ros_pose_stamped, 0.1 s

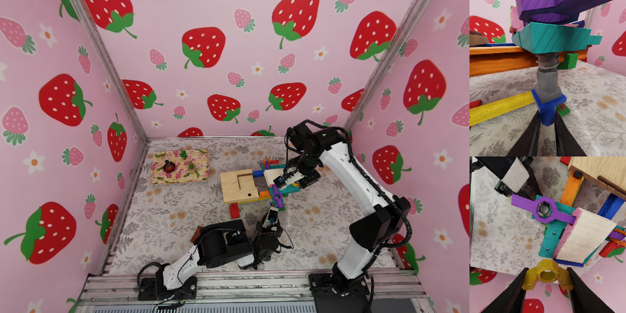R 305 -169 236, 9 4 -100, 88 46 10, 57. L 258 -95 71, 94 -32 -7, -32 -95 0, 21. Camera -107 71 893, 63 -1 -78, -2 -100 0
right_pose: {position: {x: 0.3050, y: -0.1686, z: 0.2356}, orientation: {x: 0.517, y: 0.855, z: 0.040, w: 0.028}}
right_gripper: {position: 0.0571}
left_pose: {position: {x: 0.2581, y: -0.0949, z: 0.0711}, orientation: {x: 0.723, y: -0.119, z: 0.671, w: 0.113}}
left_gripper: {position: 0.0210}

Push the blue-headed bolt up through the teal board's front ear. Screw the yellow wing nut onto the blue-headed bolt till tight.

right_pose: {position: {x: 0.3051, y: -0.1683, z: 0.2354}, orientation: {x: 0.517, y: 0.855, z: 0.040, w: 0.028}}
right_gripper: {position: 0.0164}
left_pose: {position: {x: 0.2606, y: -0.0980, z: 0.0795}, orientation: {x: 0.712, y: -0.113, z: 0.683, w: 0.120}}
left_gripper: {position: 0.0000}
